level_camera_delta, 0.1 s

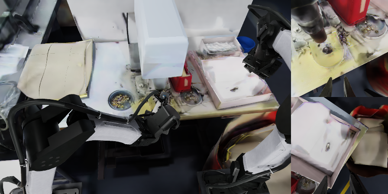R 419 527 492, 33 91 26, 64 -2 -77, 34. L 65 667 394, 24 63 74, 94 3 -33, 18. Camera 716, 1 81 59, 100 -1 0

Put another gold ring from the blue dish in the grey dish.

R500500500500500500501 L426487497498506502499
